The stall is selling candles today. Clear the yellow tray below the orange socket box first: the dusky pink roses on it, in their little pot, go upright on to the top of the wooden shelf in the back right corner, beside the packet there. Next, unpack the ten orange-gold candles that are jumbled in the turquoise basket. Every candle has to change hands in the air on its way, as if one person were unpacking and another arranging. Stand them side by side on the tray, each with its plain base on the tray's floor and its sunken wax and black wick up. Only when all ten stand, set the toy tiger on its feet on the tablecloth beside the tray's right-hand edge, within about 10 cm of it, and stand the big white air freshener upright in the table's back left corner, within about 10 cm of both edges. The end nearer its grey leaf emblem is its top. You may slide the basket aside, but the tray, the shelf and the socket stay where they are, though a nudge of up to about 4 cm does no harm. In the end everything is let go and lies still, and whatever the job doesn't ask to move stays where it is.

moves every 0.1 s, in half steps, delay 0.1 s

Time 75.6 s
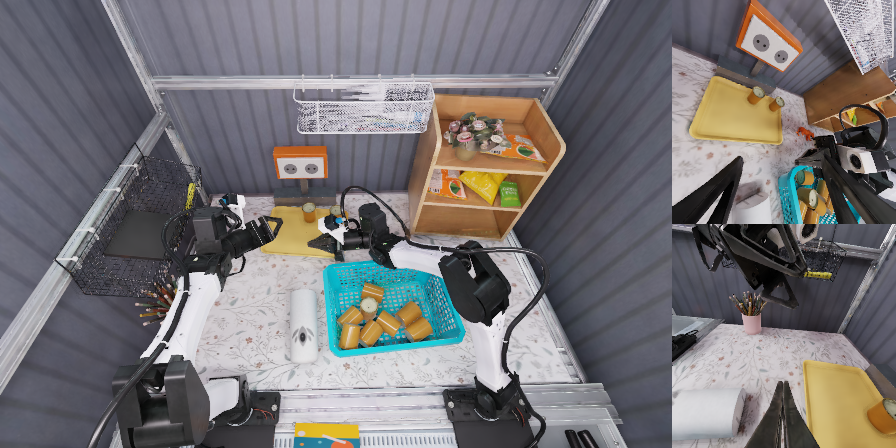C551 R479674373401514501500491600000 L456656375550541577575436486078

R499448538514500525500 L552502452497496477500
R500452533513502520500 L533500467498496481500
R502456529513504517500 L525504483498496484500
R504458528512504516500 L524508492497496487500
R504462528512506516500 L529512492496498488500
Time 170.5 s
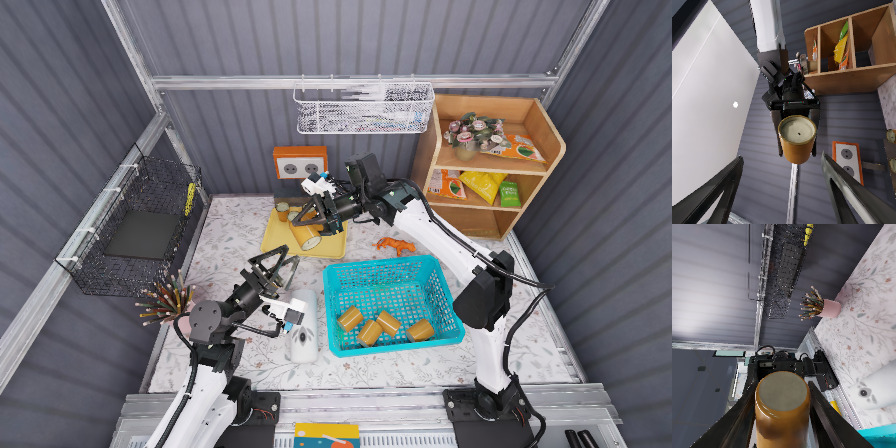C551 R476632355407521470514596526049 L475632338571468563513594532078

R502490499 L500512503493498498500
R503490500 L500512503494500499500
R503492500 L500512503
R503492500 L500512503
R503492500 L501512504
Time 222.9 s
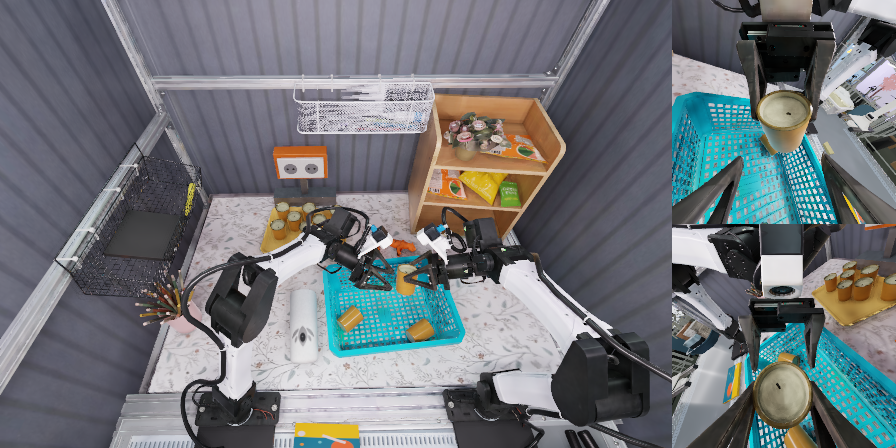C551 R541665343408538510528548583052 L534672342587527459475451416078

L534494489499500493500
L525500490
L524498492
L522496493
L518500494
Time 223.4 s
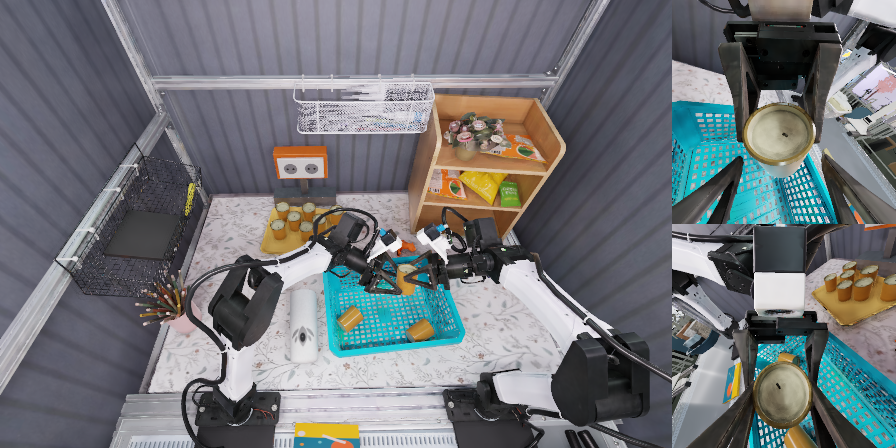C551 R541665343408538510528548583052 L539672339587523457473451417078

L516504495
L518506494
L516506495
L514506495
L509506498
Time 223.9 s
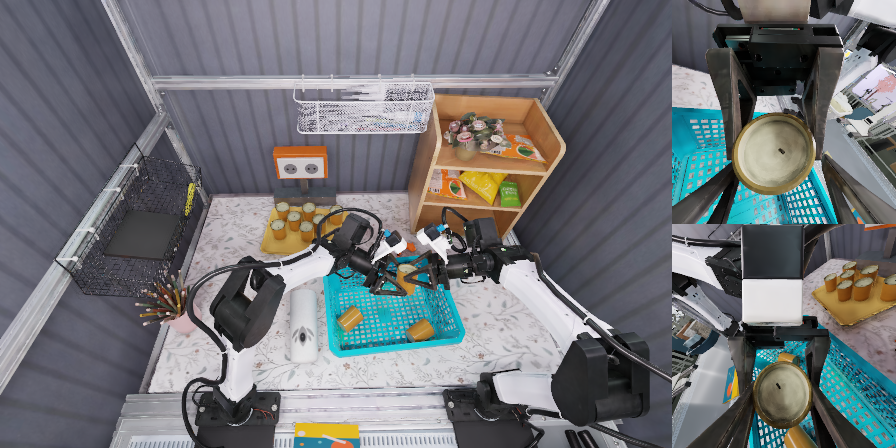C551 R541665343408538510528548583052 L542672338588523457472452417078

L504508499
L504508499
L504508499
L504508499
L504508499
L504508499
L504508499
L503508498
L503508498
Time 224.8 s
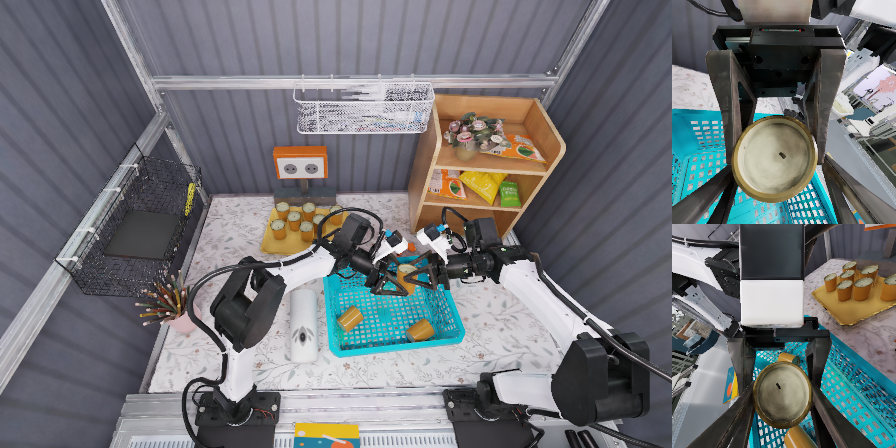C551 R541665343408538510528548583052 L543672338588523458473452417078

L502506499
hold
hold
L500504500498500501460
L500504500498500501460
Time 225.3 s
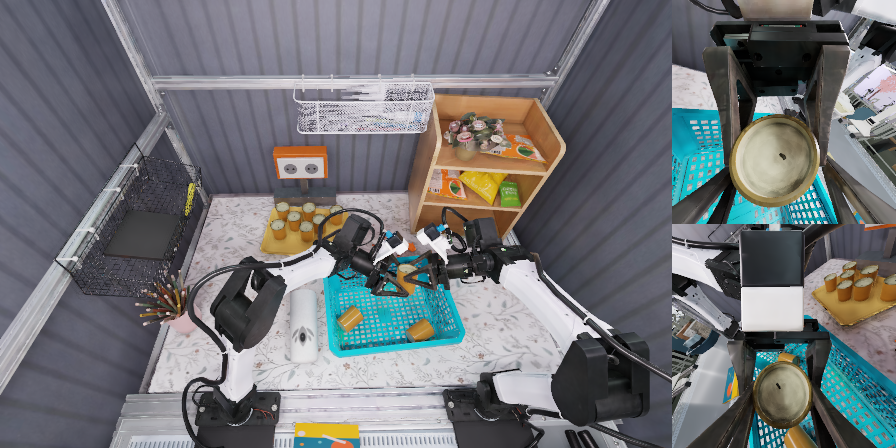C551 R541665343408538510528548583052 L543672338588523458473452416068

L500502500500500500460
L499502498498502501460
L499502498498502501460
L499502498498502501460
hold
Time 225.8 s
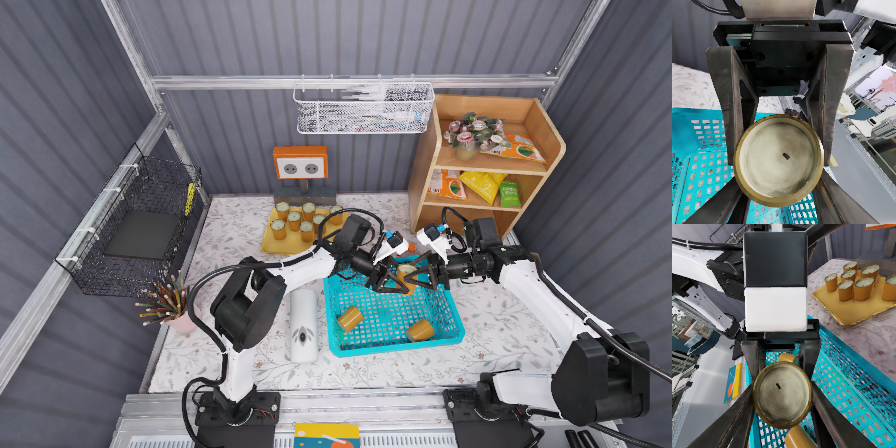C551 R541665343408537509528548583052 L543672338588524459474452416049

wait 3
R501502502500502500522
R501502502500502500522
R501502502502502499519
L504496502
R500504497 L505492504
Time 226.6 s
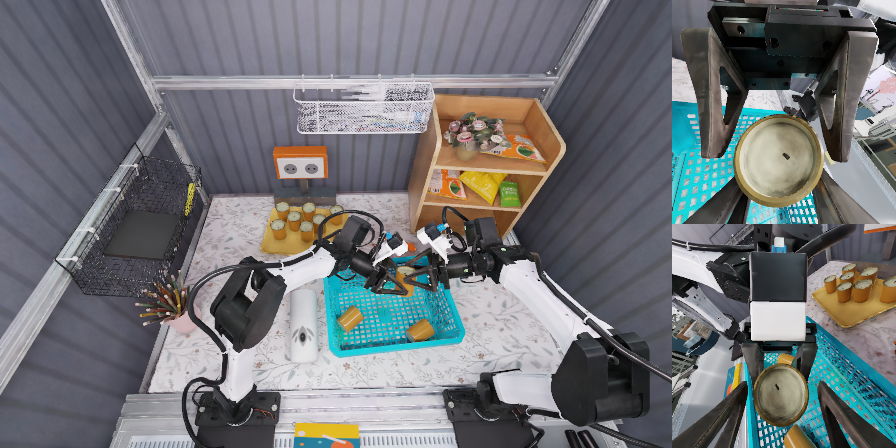C551 R541665343408537510528547583072 L542674337587525458474450417049

R500504497 L505492504
R500504497 L505492504
R500504497 L505492504
R509502495 L505492504
R516498495 L505492504
R531494491 L495490509
R540490487 L485488514
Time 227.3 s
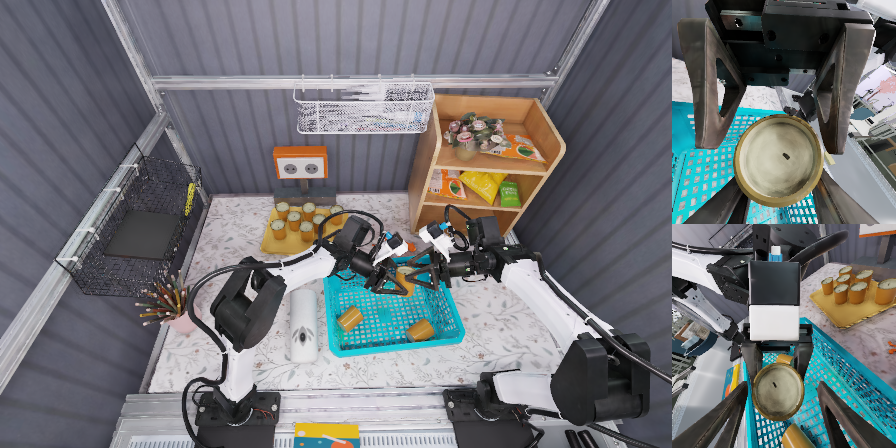C551 R543664344408537512530546584072 L542673337587525458474450417049

R542492480490496497500 L473496534507492499490
R542496472486494498500 L461504551510484503490
R521508466471494495500 L455512573515472506490
R502518460458494492500 L457518584520464510490
R492520463461496492500 L468514560517472509490
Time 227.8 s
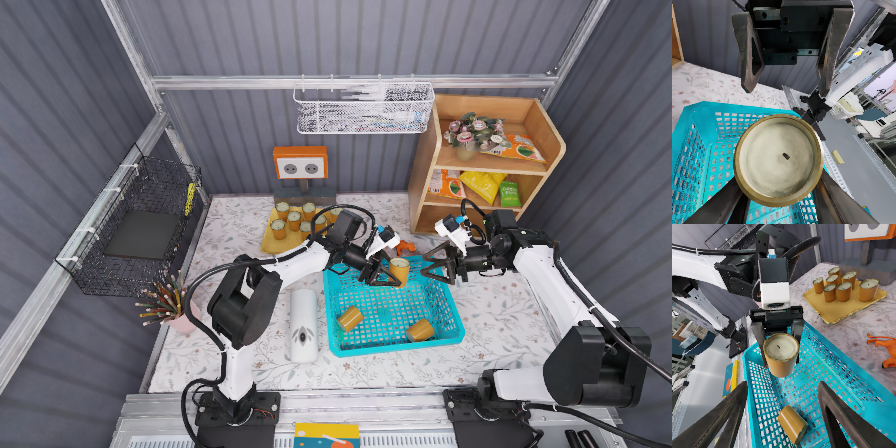C551 R551661346409540514533546582072 L539673344589526464478454414049

R484528467458498485500 L467512561519468508490
R478534469452502481500 L463508569523464507490
R482532474458502482500 L465502560521468507490
R484536477456506479500 L460492572522464506490
R484540479450508475500 L456484577525462506490
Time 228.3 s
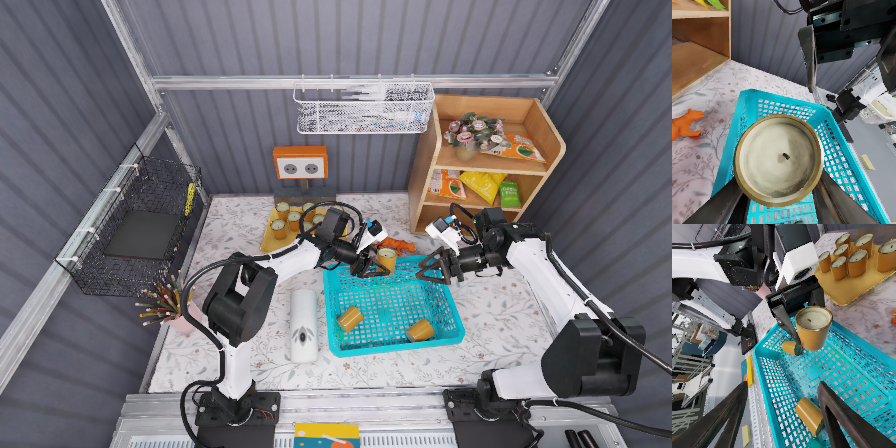C551 R548663343412547504535560571072 L533679357592536485499462408049

R484534479457506478500 L461482563521466504490
R484536479456510476500 L456482570521462504490
R486538478455512472500 L449482575522460503490
R488534479460510475500 L455480563520464502490
R487536480461512472500 L446474570522462503490
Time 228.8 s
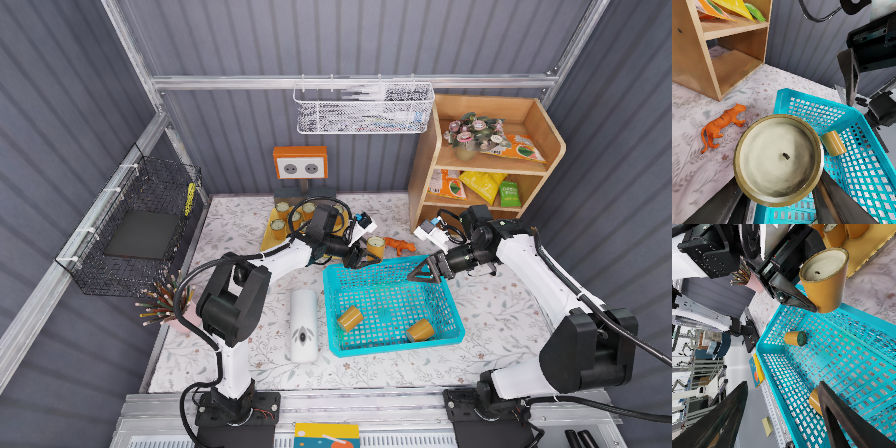C551 R545666342417556498544569558072 L527681367591541503516471406049

R488538479458516469500 L442470575524458502490
R490534480464514473500 L449468565523464500490
R488534481462516471500 L442468568523460500490
R491536482463518468500 L436468570524458502490
R491534482468516472500 L441468561523462500490
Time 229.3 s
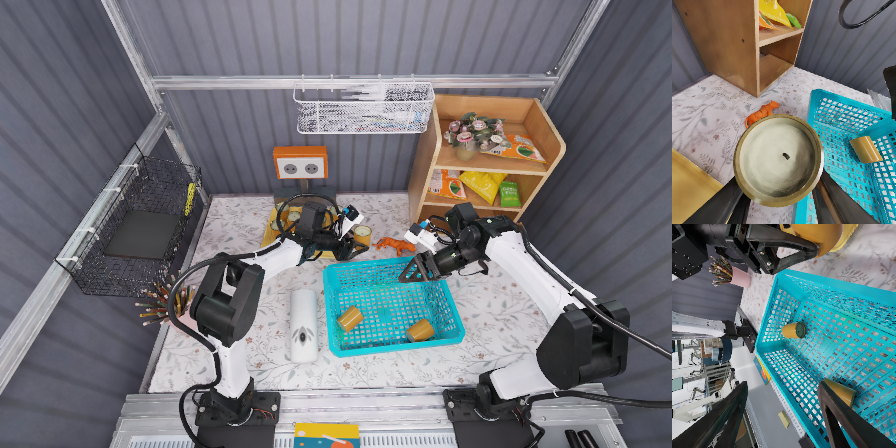C551 R541669341425566492558571539072 L517682380586544526537480409049

R491534482467518470500 L436472565524458499490
R492534483467522467500 L432480568526458498490
R492532483471520469500 L437484562523460497490
R492532483473520468500 L431490564525458496490
R493532485473522468500 L428500564526458498490
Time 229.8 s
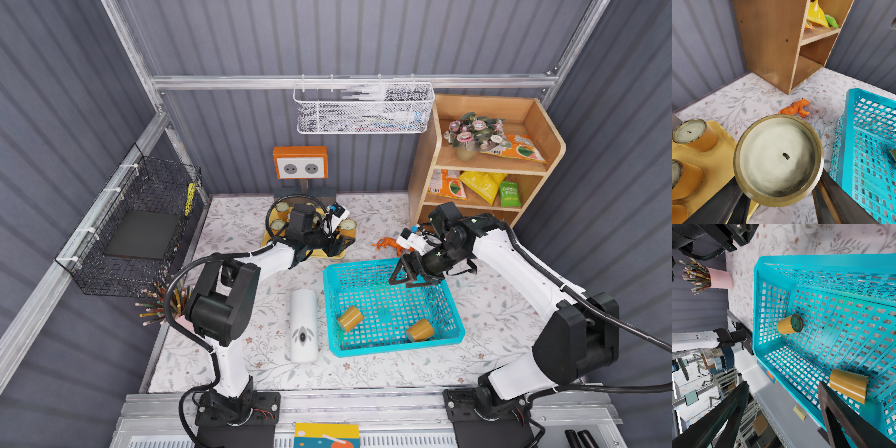C551 R537673339433574488571567522072 L507685389578544545555489417049

R493530485474522467500 L429510558523460497490
R493532485476524466500 L430524560523460497490
R493532485477528464500 L431540561522460496490
R496530485479526466500 L438544553520462497490
R495532486480530465500 L455548553518468497490
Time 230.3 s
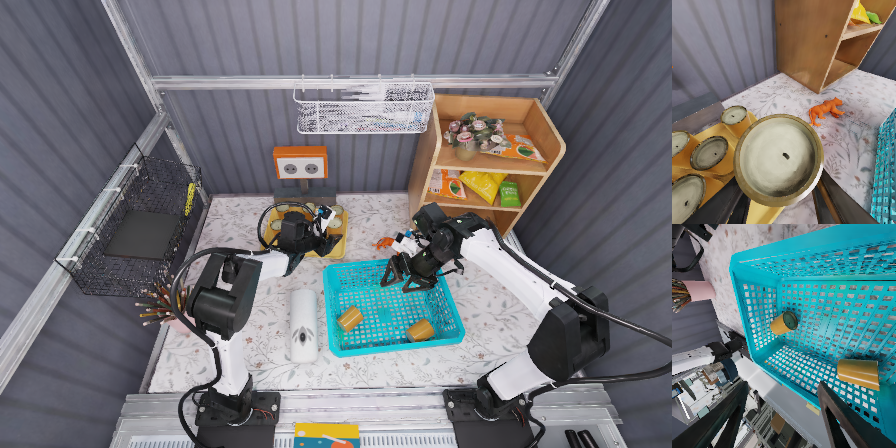C551 R533675338443581487582558505072 L497693397567540562569497428049

R493532488481532462500 L472544555519472495490
R496528488484528467500 L482526549518478494490
R494528489486532465500 L490520546517482492490
R494528489486538463500 L501508547518486491490
R486528488488544459500 L505496549519488492490
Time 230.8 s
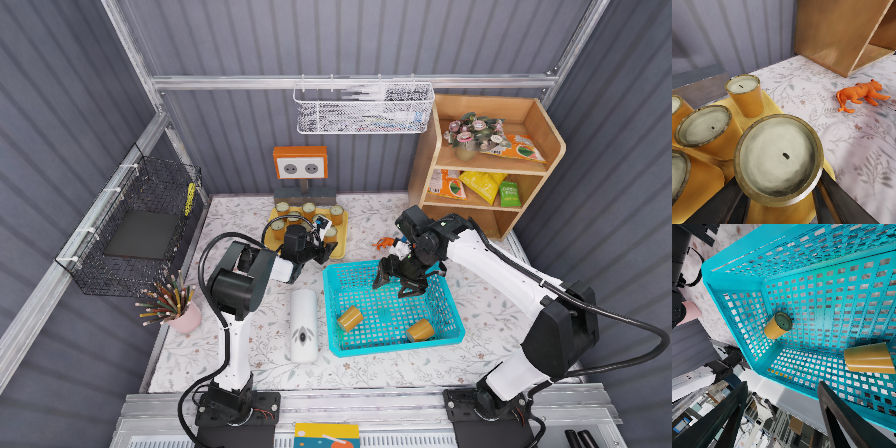C551 R529678337454588488589544486072 L493708402560542568576498435049

R484528489491548459500 L504494545517490492490
R487528490494552459500 L502482532517490492490
R491526492497554460500 L498472524517492492490
R488524494502556463500 L496468521514490492490
R488522494505556464500 L495468519512492493490
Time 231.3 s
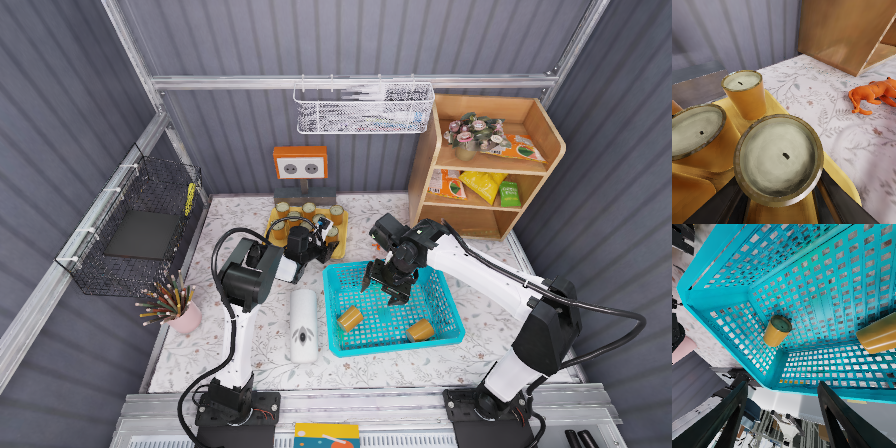C551 R522680335468595493588527461072 L495712406560539570576499435049

R487520493510558467500 L496470518512492493490
R485516497514560469500 L496472518512492493490
R485516497516560472500 L496472518512492493490
R483516501519560475500 L496472518512492493490
R494530505517548479500 L495472516511492494490
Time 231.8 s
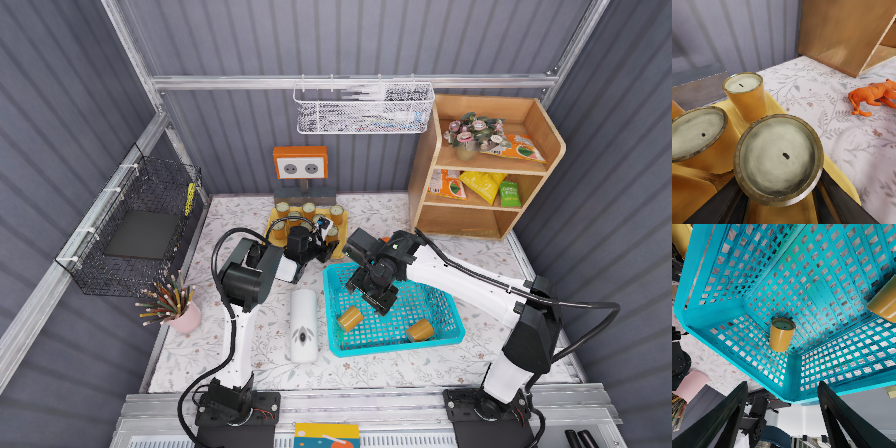C551 R514682332481598505576518437072 L495712406560539570576499435049

R503540510515536483500 L495474516511492494490
R509544515512524486500 L495476516511492494490
R514548512511518484500 L495476514509492495490
R515546506508512484500 L495478514509494495490
R517544502506506485500 L497480512509494495490
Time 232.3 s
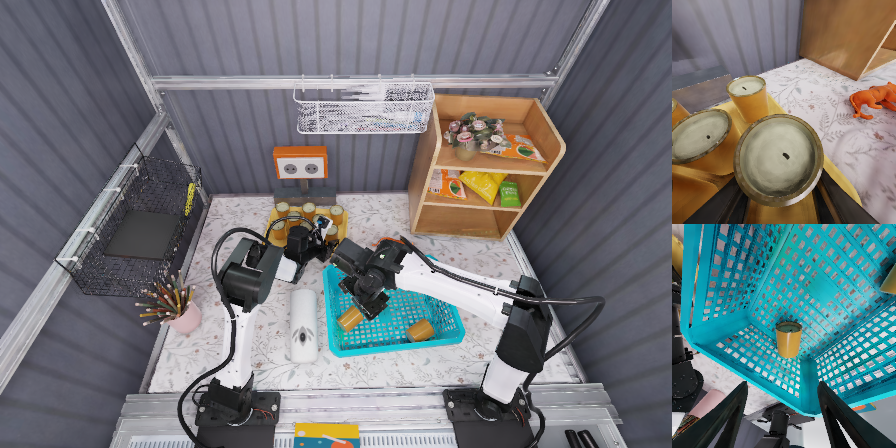C551 R511685333484598512563520425072 L494711407559538571577500436049

R518540501506504485500 L497480512509494495490
R520542502506502485500 L497478512509494495490
R520542502506502485500 L497480512509494495490
R521540501505500484500 L497480512508494497490
R523534500505500484500 L497480512508494497490
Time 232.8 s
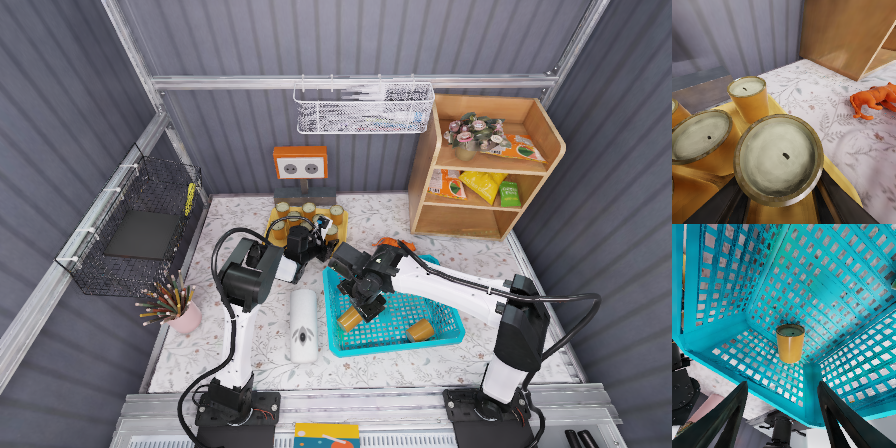C551 R510689334484598513562520424072 L494711407559537572577500436049

R523528500505500484500 L497480512508494497490
R524526499505502484500 L496482511508494497490
R526526498505500484500 L497482510508494497490
R526526498505500484500 L497482510508496497490
R526526498505500484500 L499484508506496495490
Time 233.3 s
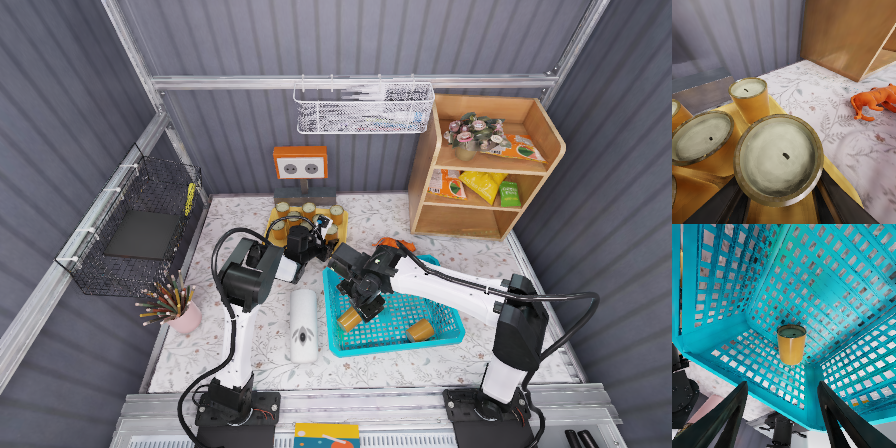C551 R510689334484598514562521424072 L494711407559537572577500437049

R526526498505500484500 L499484508506496495490
R526526495505500484500 L499484508508496497490
R522522496503500485500 L498486507506496498490
R518516497503500488500 L498486507506496498490
R516514498503500490500 L498486507506498498490
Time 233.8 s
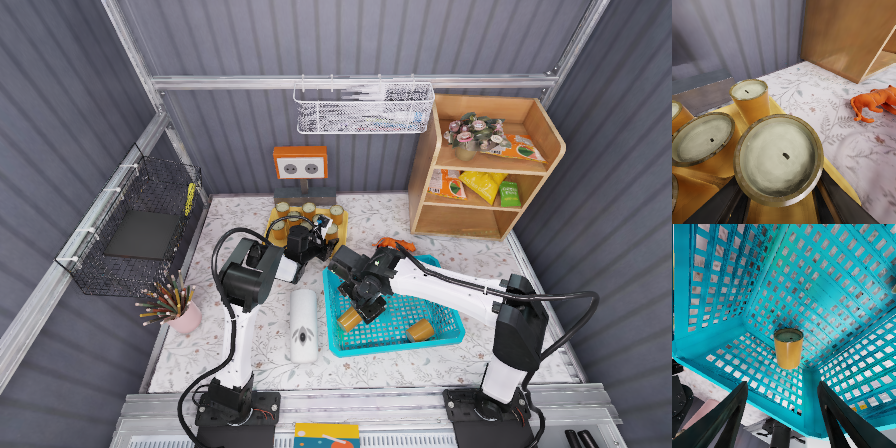C551 R511691334486598514562520424072 L494710407559536572578500437049

R516514498503500490500 L498486507506498498490
R516514498503500490500 L498486507506498498490
R516514498501500489500 L496486508506496498490
R518514497501500489500 L496488508506496498490
R515512496503500490500 L498488507506496498490
R515512496503500490500 L498488507505498496490
R515512496503500490500 L496490505
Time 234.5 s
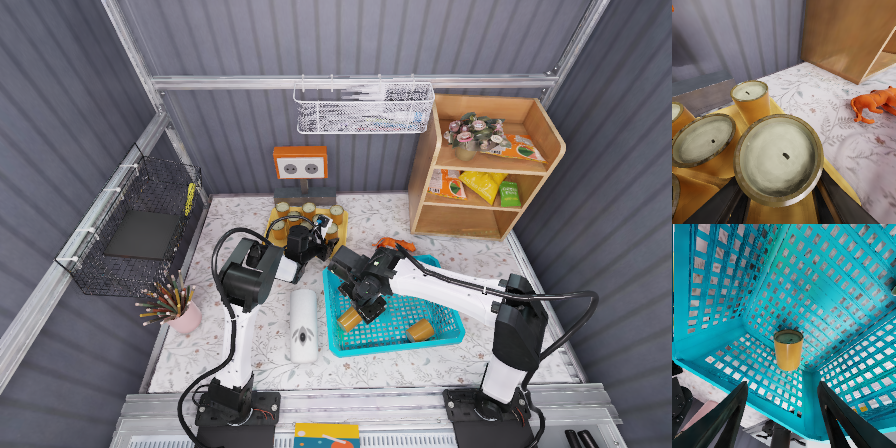C551 R511691334487598515562520424072 L494710407559536573578500437049

R513510497501500492500 L496490505
R513508497501500492500 L496490505
R512508496501500492500 L496492505
R512508496501500492500 L496492505
R512508496501500492500 L496492505
R512508496501500492500 L496492505
R512508496501500492500 L496492505
R512508496499500493500 L496494505
R510508497 L497496502
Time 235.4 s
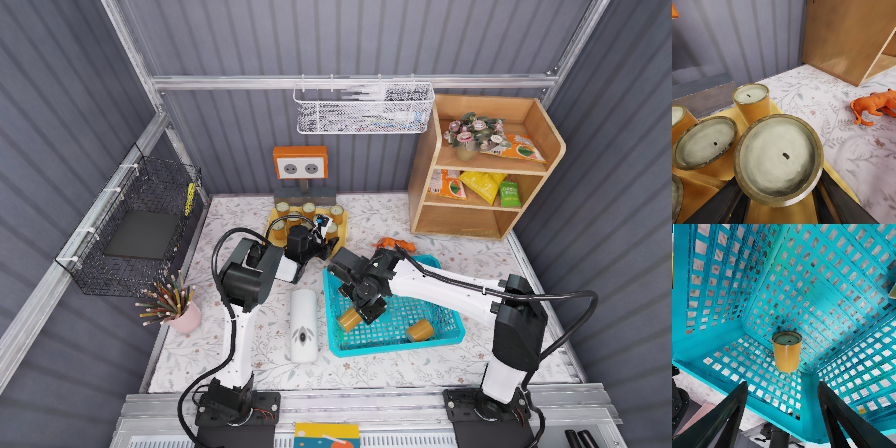C551 R512692334489598516563519425072 L495709408559534573578500437049

R509506498
R507506499
R507506499
R504504499
R504502499
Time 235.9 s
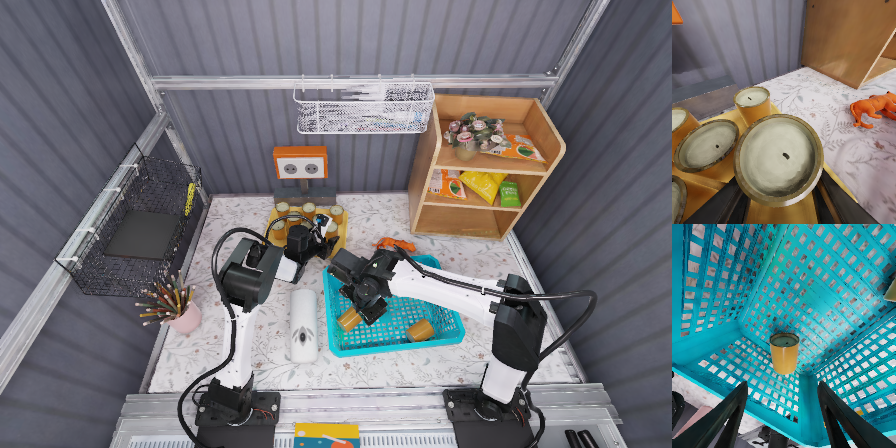C551 R512692333490598515563518425072 L495708408559533574578500437049

hold
hold
R499504496501500504486 L502514503
R495508491503498510486 L506524508
R485512481504494525493 L509532511
R473502475508492539500 L508530514
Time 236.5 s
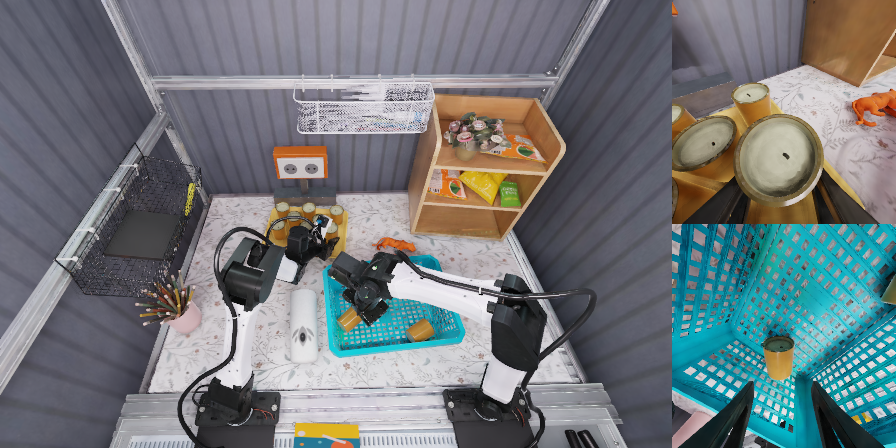C551 R514697332492599514564516424059 L495711408559534573578500438049

R455504482510490548500 L510518513
R439512494511490550500 L510516513
R432530510509490541500 L508518504
R434542519507492532500 L506518501
R437536523507492525500 L505516496496500505514
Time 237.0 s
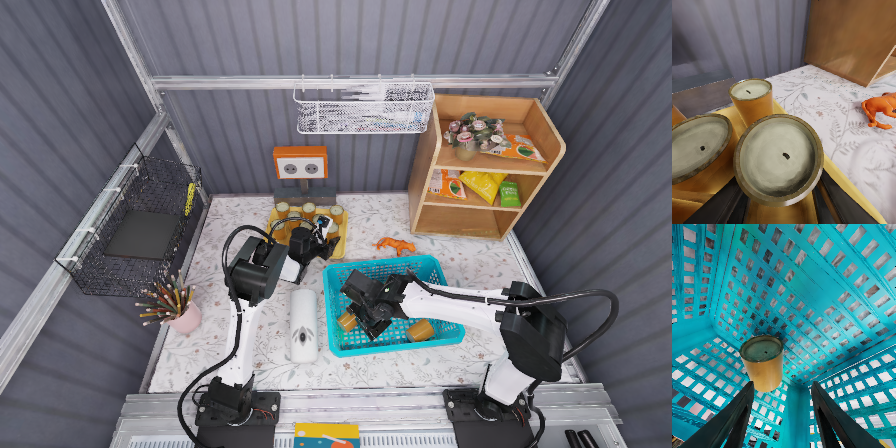C551 R513706328478596516562527426059 L495713411559531575579499438049

R446538522505494519500 L505516494496500505512
R461538512501494512500 L505516494496500505511
R474534505499494508500 L504520492494502505500
R483520501498494507500 L495510486494502505500
R486508498499494508500 L490502480494502505500
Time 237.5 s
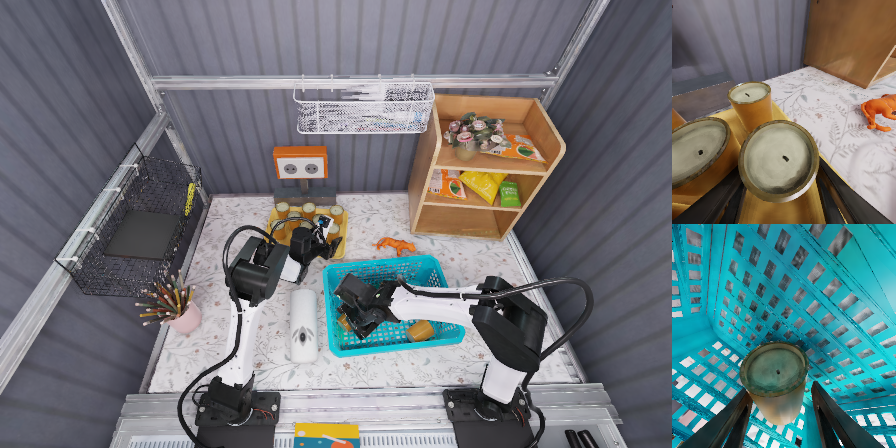C551 R506713332471594519561533428059 L496713411559531575579500438061

R487498500499494508500 L481488469494500505500
R487496500499494508500 L475472458494500505500
R487494500498494507500 L468456449494502505500
R487494500499494506500 L464440454
R487494500499496506500 L465446459
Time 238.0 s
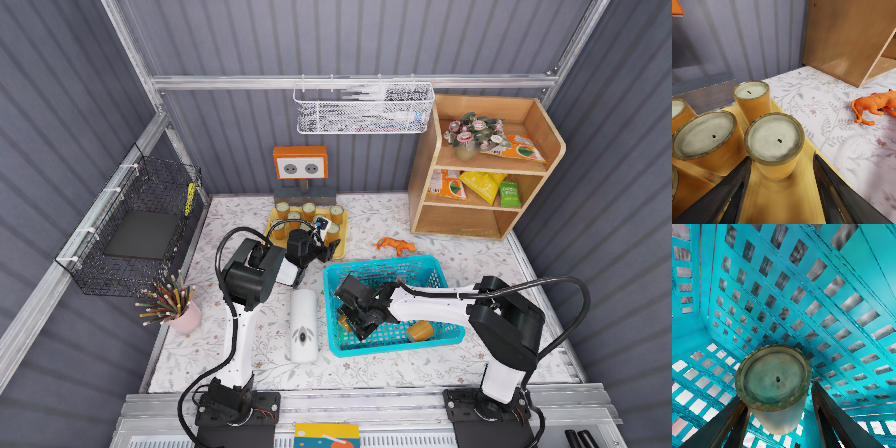C551 R506714332471594518561533428059 L494709406558531575579500439061

R487494500499496506500 L469462461495502506500
R488494501499496506500 L475482458492504506500
R488494501499496506500 L478494459491504507500
R487494500499496506500 L480496465491504507500
R487494500499496506500 L484494469492504506500
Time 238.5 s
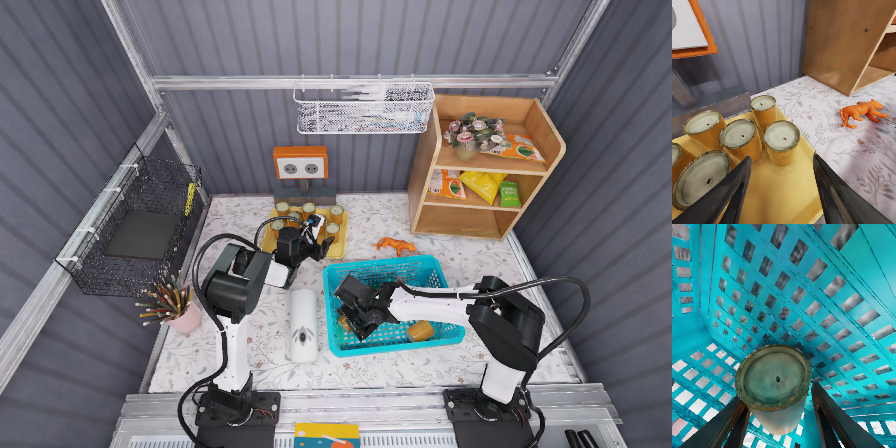C551 R506714332471594518561533428059 L489699402558529576579500439061

R487494500499496506500 L486496473492504506500
R488494501499496506500 L486498473492504506500
R488494501499496506500 L486500473492502506500
R488494501499496506500 L485498471492502506500
R488494501499496506500 L484498472492502506500
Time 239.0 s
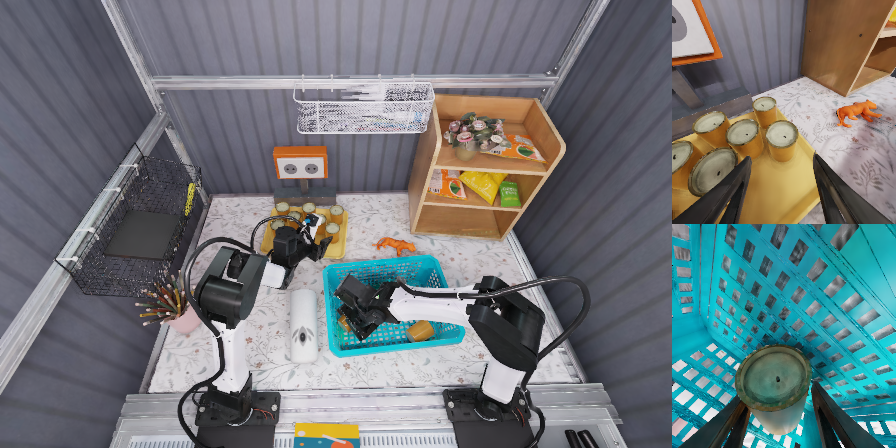C551 R506714332471594518561533428059 L488697400558530576579501439061

R488494501499496506500 L486502475492502506500
R488494501499496506500 L488506479492502506500
R490494503499498506500 L491512479492504506500
R492494503 L492512481491504505500
R492494503 L492512481491504505500
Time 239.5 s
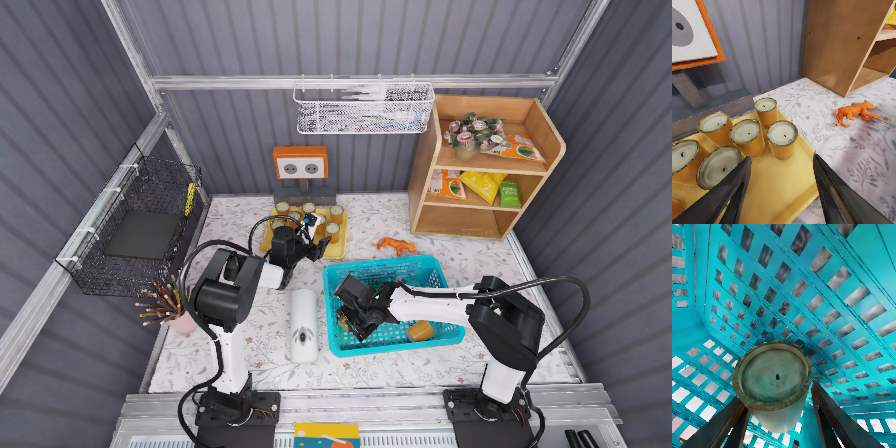C551 R505714331469594516562533429059 L487695399558530576579501439061

R494494505 L492512481492502506500
R494496505 L491510482492502506500
R494496505 L491510482492502506500
R494496505 L491510482492502506500
R495496506 L492510483492502506500
R496496505 L492508483494502505500
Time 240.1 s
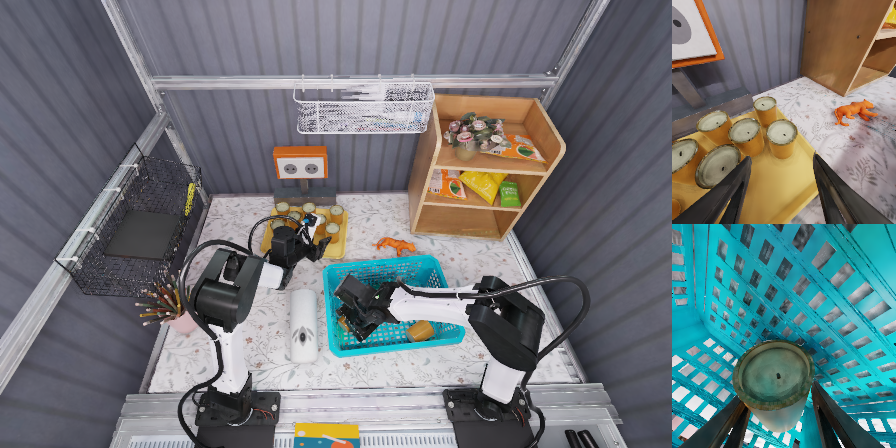C551 R505714331469594516562533429059 L487696399558531575579501439061

R495494504 L493506485494502505500
R495494504 L495508486495502504500
R495496504 L495508486495502504500
R496494505 L495508486495502504500
R496496505 L495506486495502504500
R496496505 L496506488
R495494504 L496506488494502502500
R495496504 L496506488
R496496505 L496506488
R496494505 L496506488
R496496505 L496506488
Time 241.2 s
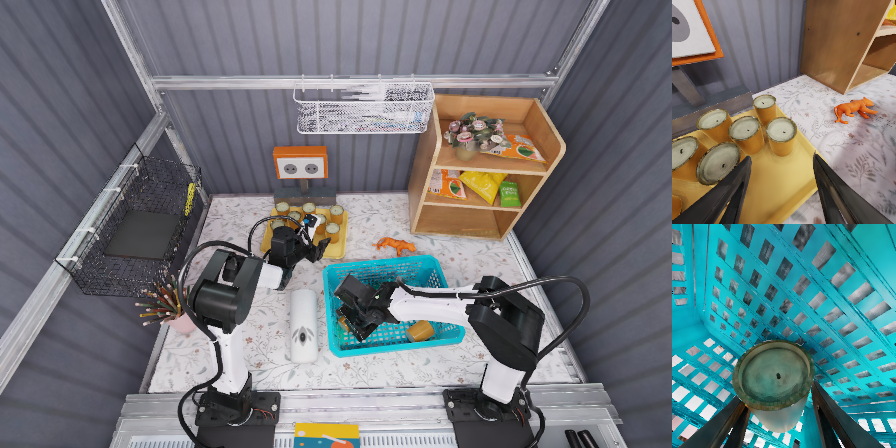C551 R505714331469594516562533429059 L487696398558532575579501438061

R495496504 L494504489
R495496504 L497504492
R495496504 L499504496
R496496505 L500506497
R496496505 L500504497
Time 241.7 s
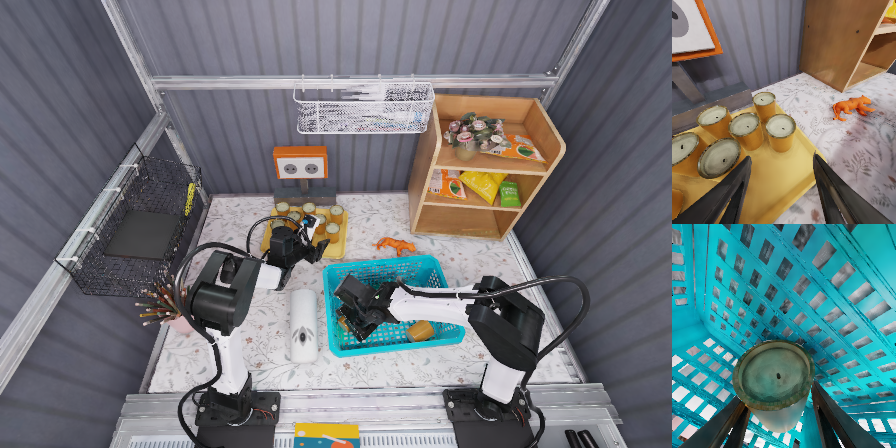C551 R505714331469594516562533429059 L486696397558533574579500438061

R495496504
R499494506 L500504497
R503492508 L500504497
R506490508
R510490510
R509490508
R506490505
R505490504
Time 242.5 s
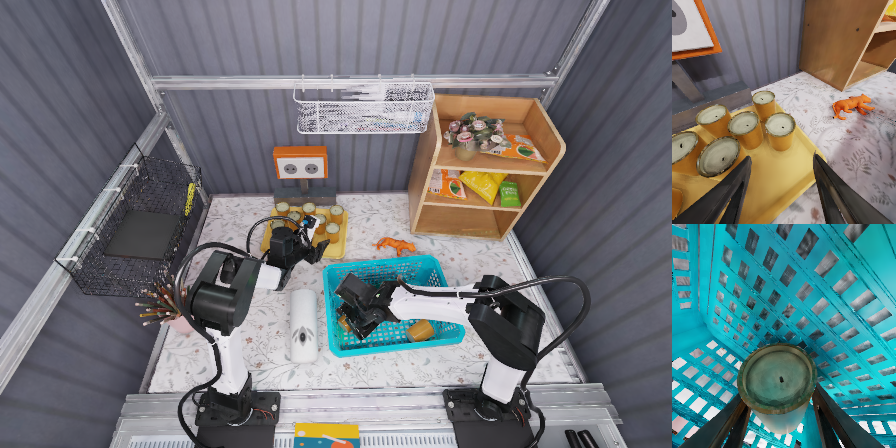C551 R505714332468594516562533429059 L486697397558534574578500438061

R504490502
R504490502 L505496504498504501518
R505490504 L511492504497506502518
R505490504501500502460 L517484509494510505509
R505490504501500502460 L522470516496514505500
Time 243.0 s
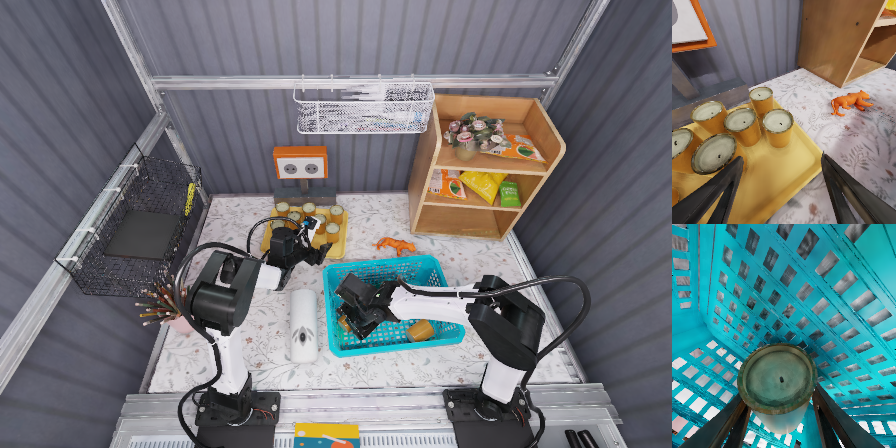C551 R505714332468593516562533429054 L486698396559537572577499437078

R507490502501500502460 L529458518496516505500
R505490504501502502460 L529460511495518506500
R505474504501502502460 L526466505492518506500
R505460504 L526470500489518506500
R505432504 L528470496489520506500
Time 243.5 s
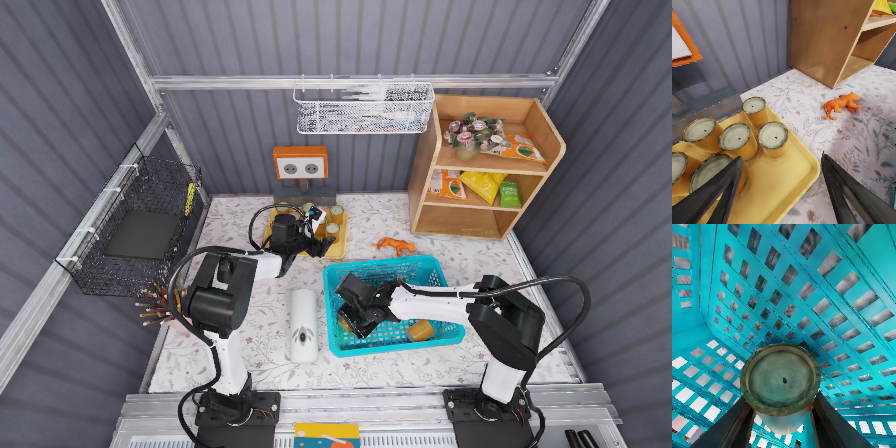C551 R505714332468594516563533429050 L490692399564541565572500430078

R504406505 L528466494491520505500
R496378508505500506490 L525464493492518503500
R493364511507500509490 L521464491491516502500
R498372507506500508490 L521466491491514502500
R502382509507490515490 L521460488491516502500
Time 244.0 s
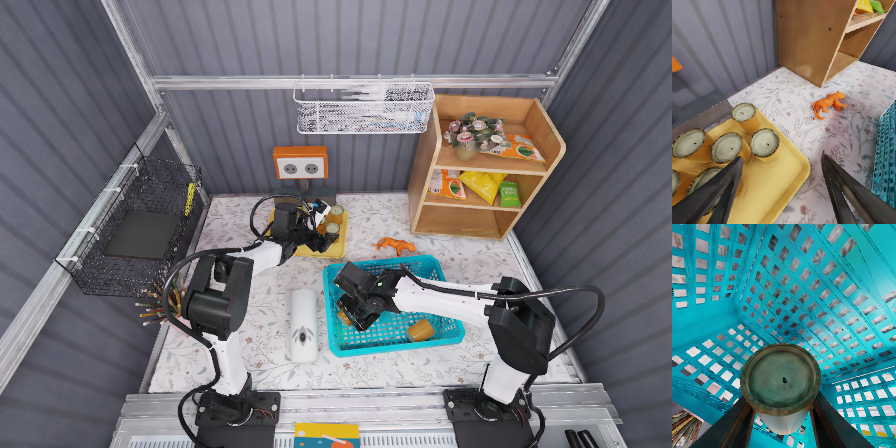C551 R504701332468594516563533430049 L493688398568546556565497424078

R503386513507480522490 L522454486493518501500
R499406521511470530490 L522448483493518501500
R488418530517464535490 L522444480493520501500
R479428529523460540490 L522444476491520502500
R475432530529458544490 L521446471490520500500
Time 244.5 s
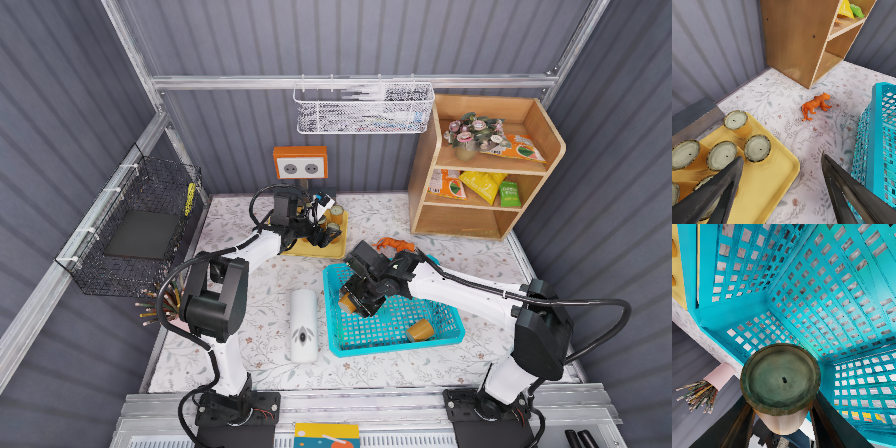C551 R505689336457590513567541438049 L495681396572550548558494419078

R478432527532458544490 L519446465490520500500
R478428530536458546490 L519446462489520499500
R478422530541460547490 L519442460489520499500
R479418529544460547490 L520440457489520499500
R481412528548460546490 L519440452489520499500
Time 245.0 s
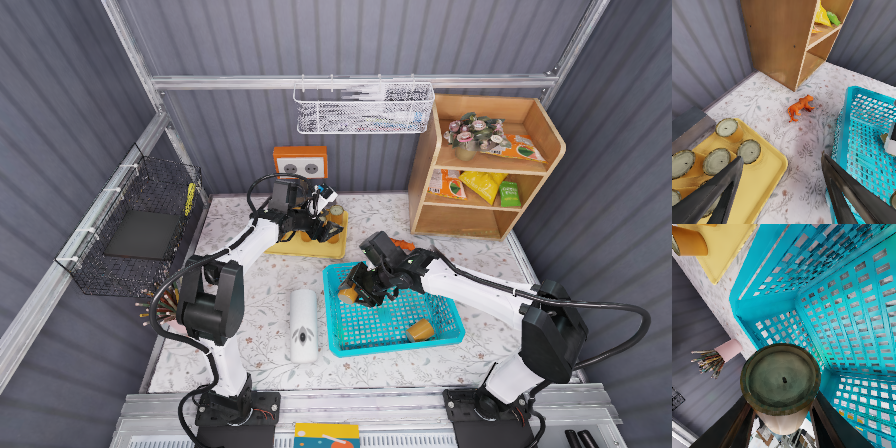C551 R505686341440579511569559459049 L497672392576552538550490414078

R484408528551462546490 L516440449488522497500
R487410525553462545490 L518442445488522497500
R490412523554462544490 L517442441486522495500
R493416521559464543490 L517448434484524495500
R496420518560464542490 L518452428484526495500
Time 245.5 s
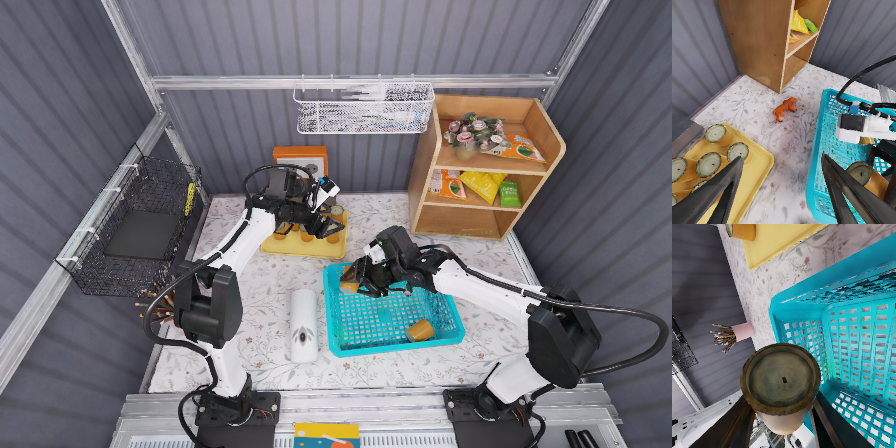C551 R506681345424564512563576485049 L499662386580553527541485410078

R500422513562466541490 L521464423481530492500
R503418513565466541490 L520476418480530490500
R505418509568468541490 L523488419477532487500
R508416507569468540490 L523492422479532486500
R511418501571468539490 L522492424479532483500
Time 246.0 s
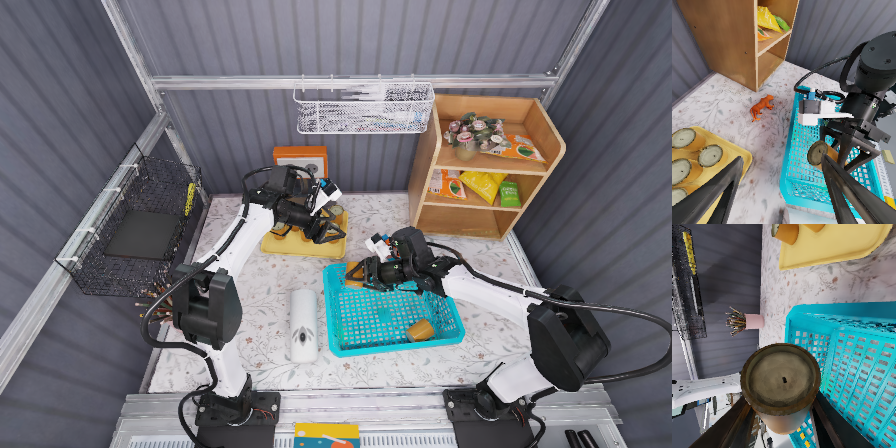C551 R509680348414550512551585514049 L501658375584553510527476407078

R512416499572468538490 L521494426478530482500
R516418495573470535490 L520496428477528480500
R518420491574472534490 L520500428474528480500
R522422486574472534490 L519502427470526478500
R522426483575472531490 L518500428469526476500
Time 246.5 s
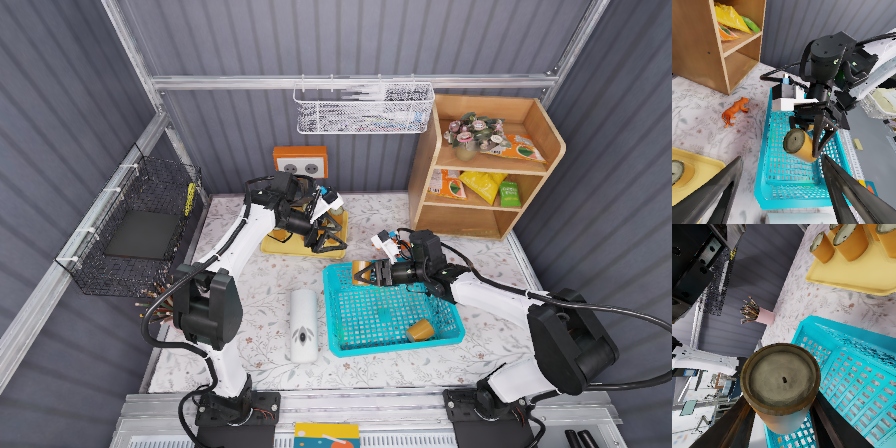C551 R513678348407534512536582544049 L503657364589545494510467406078

R525428480576474530490 L520502431468524475500
R524430479574476526490 L524498436468522475500
R517434479561480523490 L522502450470516481500
R514436479554482521490 L525504460475512484500
R512442480550484519490 L525506470477508487500
